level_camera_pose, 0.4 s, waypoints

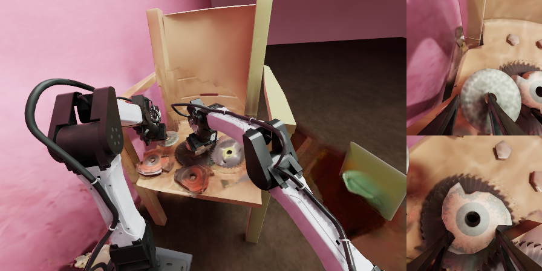R -67 520 563, -22 89 40, 87 0 49, 75. L -243 476 590, 5 82 57, 100 -3 -4, 46. Camera 462, -7 63 77, 99 11 0
R483630391478589540587500549075 L439619397505582557600497496046

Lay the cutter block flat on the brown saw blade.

R485639387481592535587499549035 L436620399501583556600500498036
